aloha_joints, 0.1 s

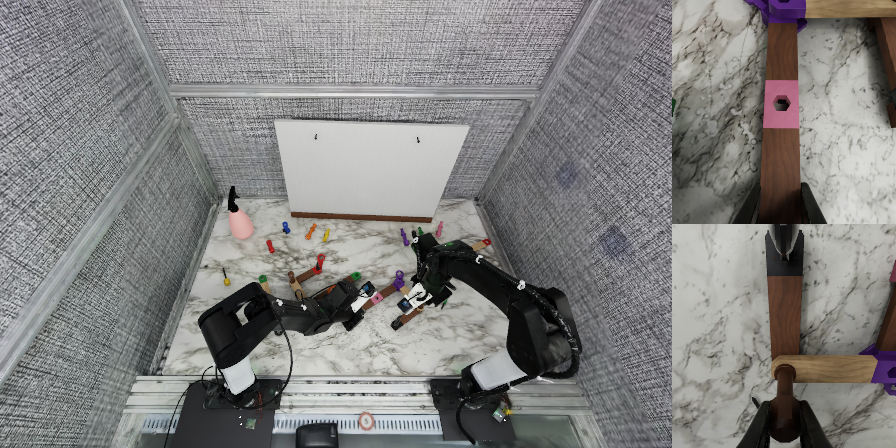R joints 20 89 62 -64 -1 -104, 241 -213 78, -2 1 -100, 83 56 -1, 20. L joints -53 100 39 14 2 3, 235 -20 19, 37 -57 -73, -84 -55 0, 26. Camera -124 59 886, 64 0 -77, 0 -100 0
[-0.918, 1.739, 0.685, 0.238, 0.041, 0.046, 0.28, 0.351, 1.560, 1.077, -1.111, -0.019, -1.815, 0.21]

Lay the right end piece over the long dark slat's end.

[-0.915, 1.754, 0.699, 0.222, 0.025, 0.041, 0.00, 0.346, 1.558, 1.066, -1.101, -0.020, -1.808, 0.00]
